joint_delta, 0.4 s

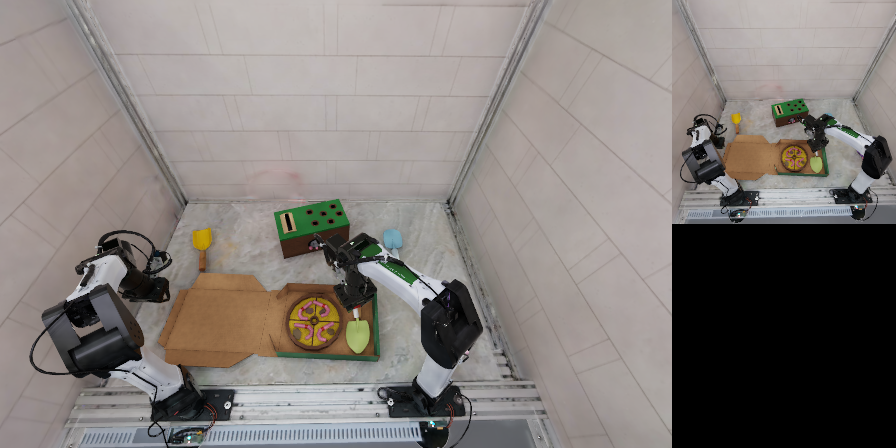R joints 38 99 81 -78 -4 11, 219 -122 122, -12 -1 -99, -44 90 4, 35. L joints 34 95 67 -56 5 35, 274 467 79, 14 0 -99, 6 100 1, 42. Camera -122 -58 893, 64 -2 -77, -2 -100 1

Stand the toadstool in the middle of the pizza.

R516409354740415307497 L500500500500500500501
